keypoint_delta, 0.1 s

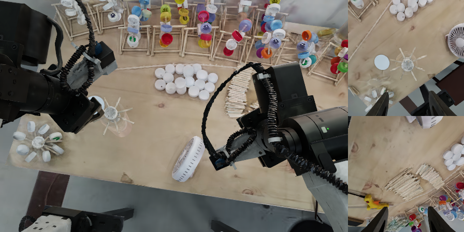R 176 517 129, 7 96 26, -48 -20 86, 56. L -165 460 175, 24 94 23, 70 0 -71, 53. Camera 700, 0 95 31, 100 0 0

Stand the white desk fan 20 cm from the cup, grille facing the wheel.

done
